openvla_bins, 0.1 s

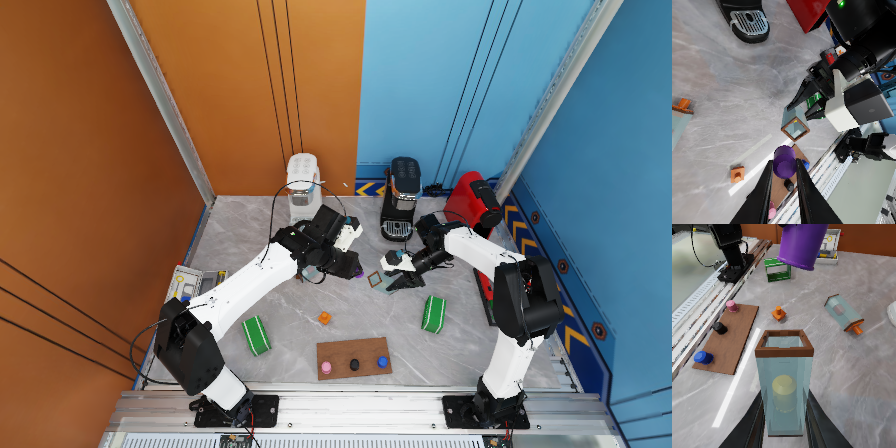R 147 166 850, -76 55 34, -25 -74 62, 36. L 49 118 772, 58 35 74, 74 14 -65, 24. Camera 877, 0 -64 -76

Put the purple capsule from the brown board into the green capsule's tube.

128 128 128 128 128 128 0 130 129 132 128 128 128 0
